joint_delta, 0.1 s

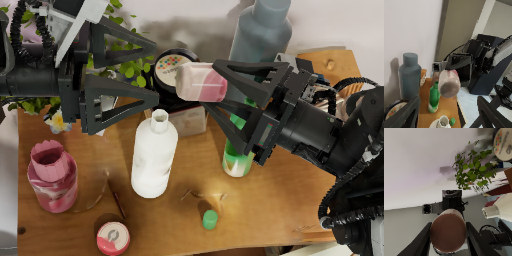R joints 31 109 59 53 -47 110, 362 54 246, 20 98 4, -29 10 -95, 48. L joints -4 84 40 43 66 -12, 341 131 261, 34 -94 -1, -91 -33 24, 83. Camera -9 13 759, 51 9 -85, 29 -95 8

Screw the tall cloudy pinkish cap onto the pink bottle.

R499501499499501499483 L500500500500502500499
